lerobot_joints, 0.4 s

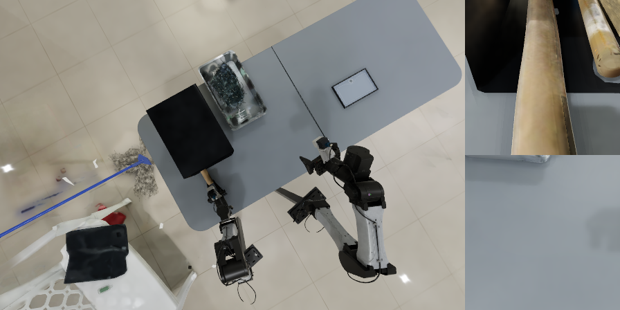R joints -34 64 68 -60 -18 -23, 258 -347 254, 62 -6 -78, -11 -99 -1, 94. L joints -23 126 35 72 -12 -4, 432 80 16, 93 -18 -33, -20 -98 -1, 32. Camera 439 -65 960, 3 -4 -100, -66 -75 1
{"right_j1.pos": -34.5, "right_j2.pos": 63.6, "right_j3.pos": 68.4, "right_j4.pos": -59.6, "right_j5.pos": -17.5, "right_j6.pos": -22.7, "right_grip.pos": 99, "left_j1.pos": -23.2, "left_j2.pos": 126.4, "left_j3.pos": 34.8, "left_j4.pos": 71.7, "left_j5.pos": -11.6, "left_j6.pos": -3.5, "left_grip.pos": 34}

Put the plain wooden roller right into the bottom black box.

{"right_j1.pos": -34.5, "right_j2.pos": 63.6, "right_j3.pos": 68.4, "right_j4.pos": -59.6, "right_j5.pos": -17.5, "right_j6.pos": -22.7, "right_grip.pos": 100, "left_j1.pos": -23.0, "left_j2.pos": 123.2, "left_j3.pos": 35.9, "left_j4.pos": 69.4, "left_j5.pos": -11.5, "left_j6.pos": -3.4, "left_grip.pos": 0}
